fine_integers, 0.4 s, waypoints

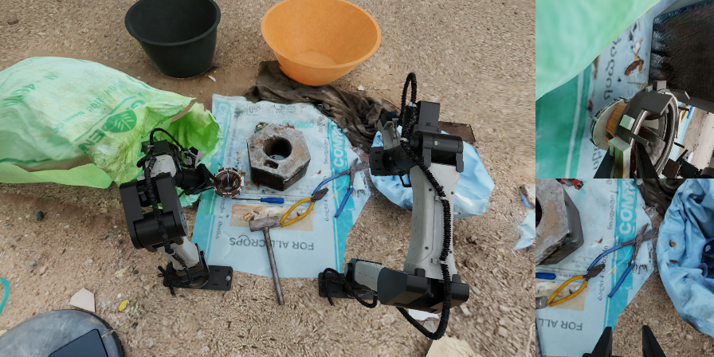R 256 -242 281, 45 5 -89, 11 -99 0, 25. L 285 213 69, 30 -63 -72, 16 -71 69, 17. Camera -159 35 894, 50 1 -87, 6 -100 2
25582,-24209,28110,-30312,-1660,-7207,2528,28550,21342,6915,23627,3358,2867,1703

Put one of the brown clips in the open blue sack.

24004,-17283,26580,-28650,-4836,-8068,2465,26578,19993,10577,22963,1356,2806,1034
